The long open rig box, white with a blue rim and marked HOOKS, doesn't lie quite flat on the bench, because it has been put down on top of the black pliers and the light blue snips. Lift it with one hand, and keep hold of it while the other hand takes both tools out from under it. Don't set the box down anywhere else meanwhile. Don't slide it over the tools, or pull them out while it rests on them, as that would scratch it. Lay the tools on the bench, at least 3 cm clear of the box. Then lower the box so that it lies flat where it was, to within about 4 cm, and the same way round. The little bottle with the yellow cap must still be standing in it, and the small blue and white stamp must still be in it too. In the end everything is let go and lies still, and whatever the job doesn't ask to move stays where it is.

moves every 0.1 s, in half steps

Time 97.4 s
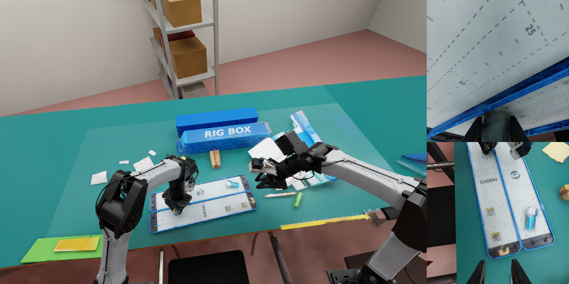C549 R536670349435576499500501600027 L458709339486595474587499451028

L490494483491500505500
L490494483491500505500
L490494481491500505519
L490494481491500505519
L490494483491500505511
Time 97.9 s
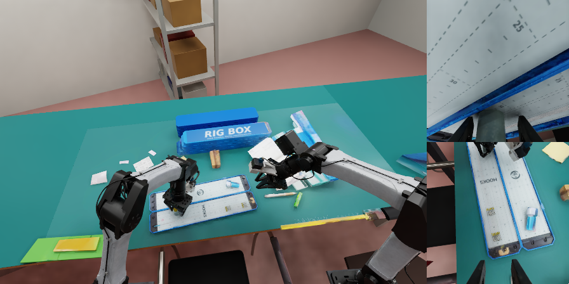C549 R536670349435576499500501600027 L459709338486595473587498450046

L488496486493500505500
L487496488493500505500
L487496488493500505500
L487480488493500505500
L487466488493500505500
L487446488493500505500
L489428491495500505500
L485400490504496501500
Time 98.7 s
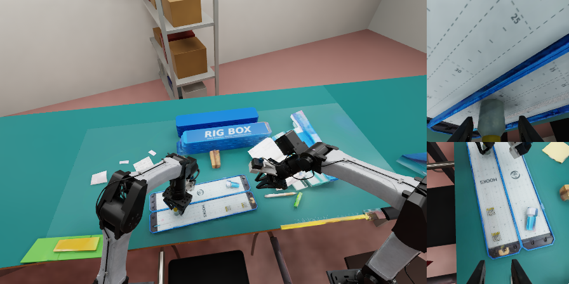C549 R536670349435576499500501600028 L459705338486595472587499450047

L481376487510494497500
L460360485521488491500
L437358486530482488500
L416380483530480488500
L404408477526482489500
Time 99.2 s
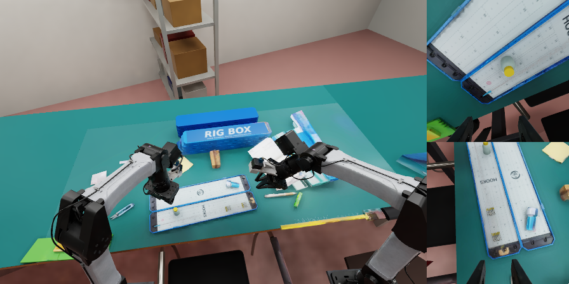C549 R536670349435576499500501600028 L450680339497600492591500459047

L418440479517488494500
L436460484511496495500
L467478492506502499500
L483488492
L493494491
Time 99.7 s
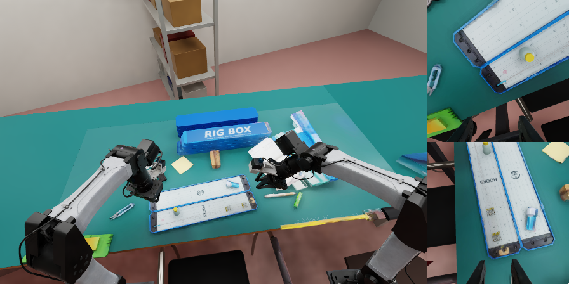C549 R536670349435576499500501600028 L441674338500600499594500465047

L495494491
L495494491
L495494491
L495494491
L495494491
L495492493
L495492493
L495492493
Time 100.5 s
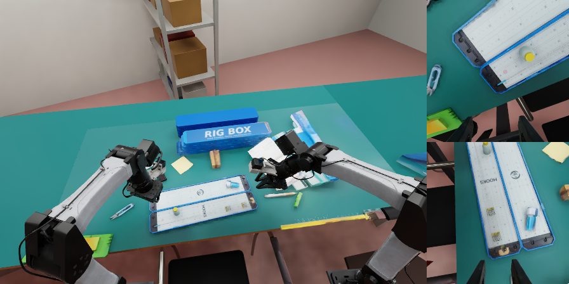C549 R536670349435576499500501600028 L441674337500600499593500464047

L495492493
L495492493
L495494493
L495498493
L497500496
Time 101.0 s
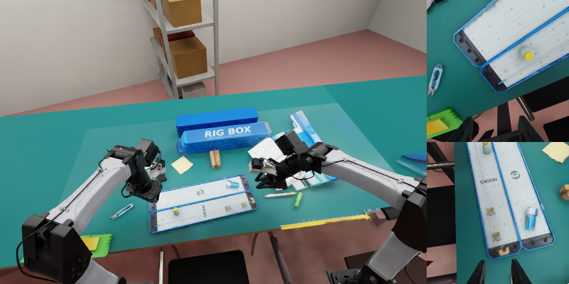C549 R536670349435576499500501600028 L441673337500600500593500463047

L497502496
L497502496
L497502496
L497502496
L497502496
L497502496
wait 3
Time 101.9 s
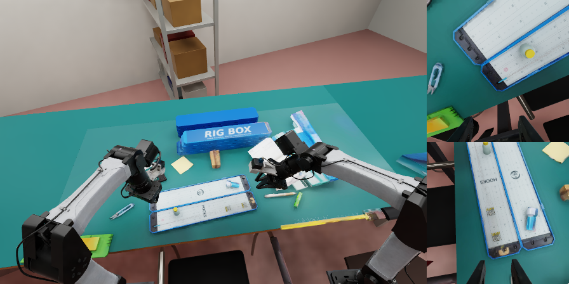C549 R536670349435576499500501600028 L440673336499600499593500463047

hold
hold
hold
hold
hold
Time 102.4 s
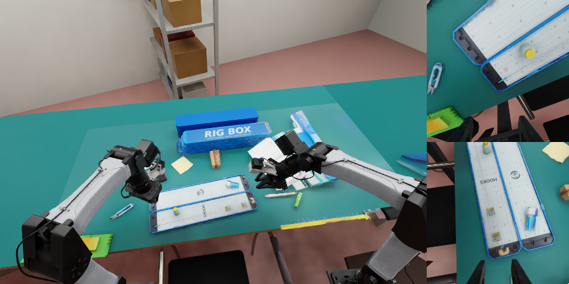C549 R536670349435576499500501600028 L440673336499600499593500463047

hold
hold
hold
hold
hold
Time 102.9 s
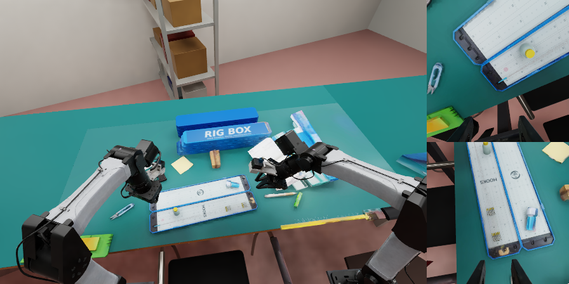C549 R536670349435576499500501600028 L440673336499600499593500463047

done
